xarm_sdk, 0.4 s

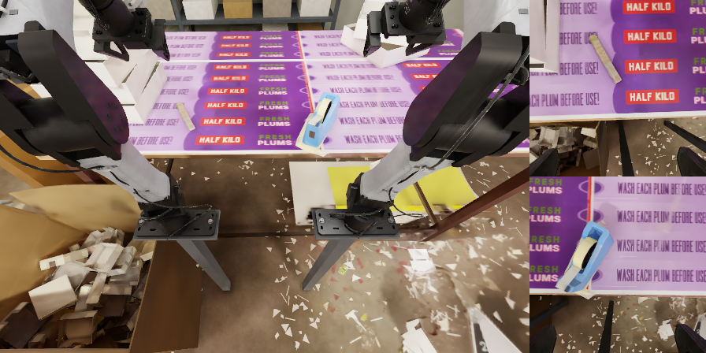R 268 -271 310, 47 0 -88, 2 -100 2, 92. L 275 267 301, 46 -3 -89, -3 -100 2, 92. Camera -243 0 552, 58 0 -81, 0 -100 -1
right.set_servo_cartesian([268.2, -270.9, 309.5, 179.0, -28.0, 1.6])
right.set_gripper_position(850)
left.set_servo_cartesian([275.4, 266.8, 300.9, 178.8, -27.2, -1.1])
left.set_gripper_position(850)

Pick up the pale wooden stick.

left.set_servo_cartesian([327.2, 282.0, 278.5, 176.7, -21.9, 6.0])
left.set_gripper_position(729)
